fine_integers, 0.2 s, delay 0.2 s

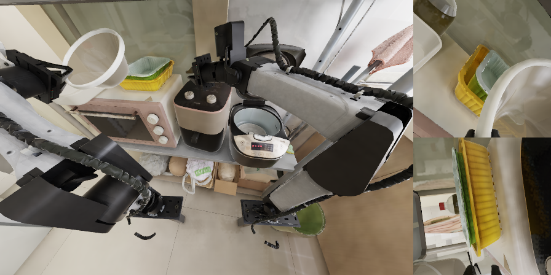R 377 94 381, 56 79 -25, -17 -19 -97, 15. L 251 418 438, 99 1 -15, 11 -71 70, 14. Camera -81 1 557, 64 5 -76, 5 -100 -3
37658,9390,38096,-17509,5913,-4156,1522,25096,41814,43826,19030,7951,16471,1393

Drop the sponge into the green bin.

35606,3043,37868,-17501,6587,-4673,1524,25106,41611,43833,19031,7947,16471,0
